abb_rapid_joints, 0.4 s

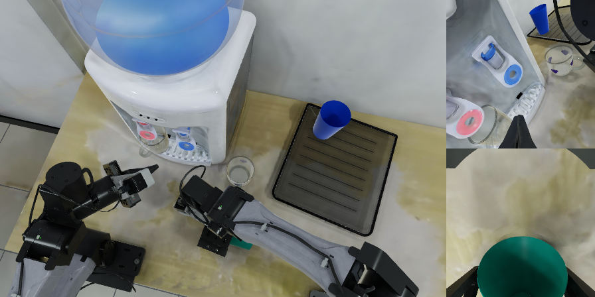R joints 67 111 80 -55 -4 -14, 129 40 44, -5 9 -99, 99 -15 -6, 91. L joints -1 19 18 -24 36 45, 207 213 167, 72 -60 -36, -69 -56 -45, 0. Camera 58 14 806, 34 8 -94, 22 -97 0
T_ROB_R: MoveAbsJ [67.4,111.1,80.1,-54.7,-3.7,-13.6], vmax, fine, tool0;
T_ROB_R: g_MoveTo 90.6;
T_ROB_L: MoveAbsJ [-1.4,19.5,18.4,-24.4,36.1,44.7], vmax, fine, tool0;
T_ROB_L: g_MoveTo 0.0;

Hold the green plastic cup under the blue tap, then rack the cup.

T_ROB_R: MoveAbsJ [67.5,111.6,80.3,-55.3,-3.2,-13.7], vmax, fine, tool0;
T_ROB_R: g_MoveTo 91.8;
